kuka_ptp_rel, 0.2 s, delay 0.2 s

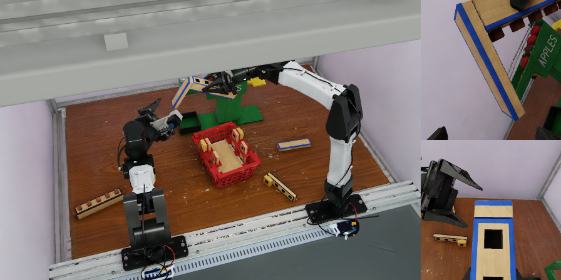R joints 34 101 101 -29 -45 -28, 347 55 340, 15 92 -35, 99 -11 12, 31. L joints -2 57 27 37 39 47, 321 191 293, 75 -65 9, -35 -52 -78, 70. Camera -598 311 1164, 65 -19 -74, -27 -96 1

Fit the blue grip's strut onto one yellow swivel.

R: PTP_REL {A1 1.55, A2 -2.31, A3 -3.85, A4 2.44, A5 4.28, A6 -6.27}
R: GRIP(0.0)
L: PTP_REL {A1 2.59, A2 5.60, A3 5.85, A4 -6.77, A5 8.49, A6 8.16}
L: GRIP(71.4)
